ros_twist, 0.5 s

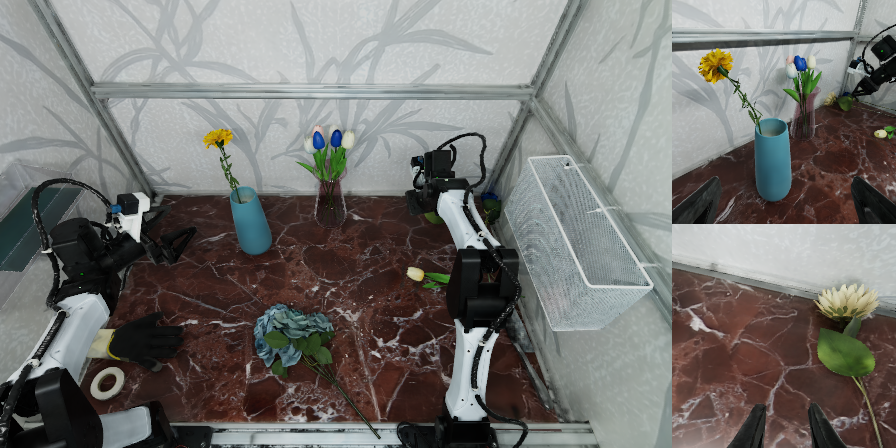R 566 -295 156, 60 4 -80, 19 -98 10, 28. L 378 282 299, 76 -64 -10, -65 -76 2, 95. Camera -115 -63 885, 64 0 -77, 0 -100 0

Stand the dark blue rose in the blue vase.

right_twist: {linear: {x: -0.019, y: -0.100, z: -0.050}, angular: {x: -0.30, y: 0.27, z: -0.32}}
right_gripper: {position: 0.028}
left_twist: {linear: {x: 0.000, y: 0.000, z: 0.000}, angular: {x: 0.00, y: 0.00, z: 0.00}}
left_gripper: {position: 0.095}
